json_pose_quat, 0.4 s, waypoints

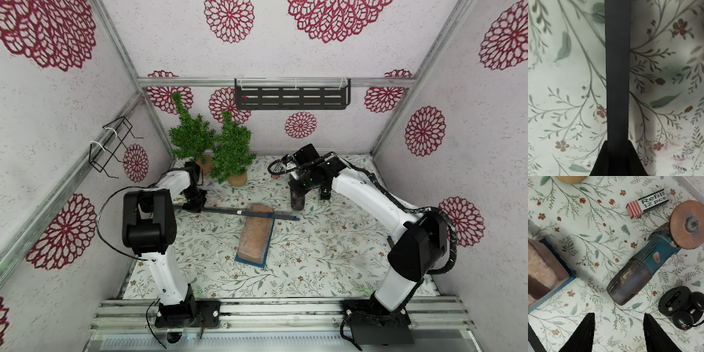R 390 -72 190, 44 18 -88, 61 -78 14, 47. L 374 340 43, 3 4 -100, 98 -22 2, 14. Camera -56 59 795, 63 0 -77, -1 -100 0
{"right": {"position": [0.390, -0.072, 0.190], "rotation": [0.012, -0.911, -0.331, -0.247], "gripper": 0.047}, "left": {"position": [0.374, 0.340, 0.043], "rotation": [0.007, -0.781, -0.624, -0.023], "gripper": 0.014}}

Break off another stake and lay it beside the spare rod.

{"right": {"position": [0.295, -0.050, 0.174], "rotation": [0.136, -0.784, -0.573, -0.195], "gripper": 0.046}, "left": {"gripper": 0.000}}
